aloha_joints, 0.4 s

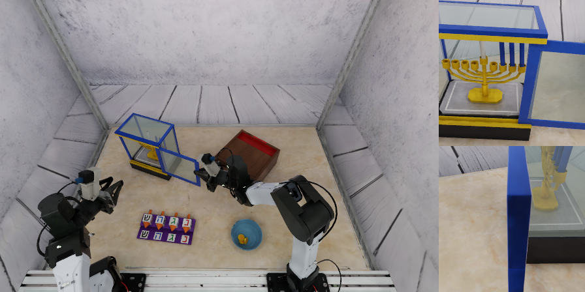R joints 34 106 50 40 -33 -9, 354 43 144, 37 90 -22, 92 -38 0, 3. L joints 29 28 28 -15 49 8, 247 291 247, 91 -36 -18, -36 -93 6, 39. Camera -141 -46 879, 65 0 -76, 0 -100 0
[0.505, 0.497, 0.485, -0.256, 0.854, 0.138, 0.43, 0.593, 1.844, 0.878, 0.693, -0.573, -0.155, 0.04]

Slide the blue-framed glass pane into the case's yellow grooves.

[0.505, 0.497, 0.485, -0.256, 0.854, 0.138, 0.43, 0.654, 1.930, 1.039, 0.612, -0.511, -0.149, 0.00]
